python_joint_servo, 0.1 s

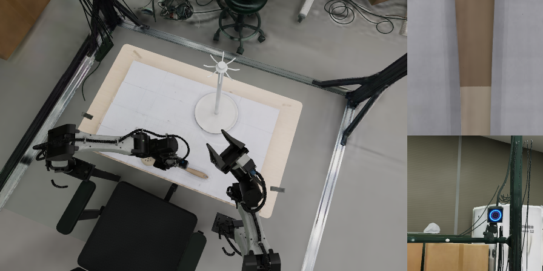R joints 24 65 29 78 -33 25, 240 -196 406, 35 75 56, 90 -44 2, 57. L joints -65 118 82 -30 15 23, 167 -47 39, -6 -46 -88, -100 3 5, 13. Camera 60 -213 1093, 25 8 -96, 35 -94 1
right.servo_j([0.414, 1.135, 0.505, 1.367, -0.575, 0.432])
right.gripper.move(0.057)
left.servo_j([-1.126, 2.065, 1.435, -0.520, 0.254, 0.409])
left.gripper.move(0.013)

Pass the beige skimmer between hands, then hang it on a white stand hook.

right.gripper.move(0.056)
left.servo_j([-1.009, 1.848, 1.346, -0.472, 0.495, 0.514])
left.gripper.move(0.000)
